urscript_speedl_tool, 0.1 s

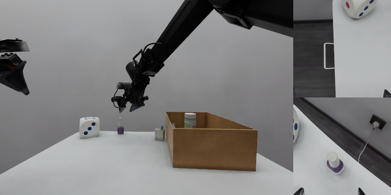R -94 75 543, -43 71 56, 80 0 60, 45. L -342 -11 299, 7 71 70, 100 0 -9, 78. Camera 194, 0 3 100, 100 1 0

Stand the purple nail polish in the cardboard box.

speedl(in_tool([0.005, -0.005, 0.116, 0.00, 0.00, 0.00]), a=5) # right
rq_move(120) # right
speedl(in_tool([0.000, 0.000, 0.000, 0.00, 0.00, 0.00]), a=5) # left
rq_move(12) # left
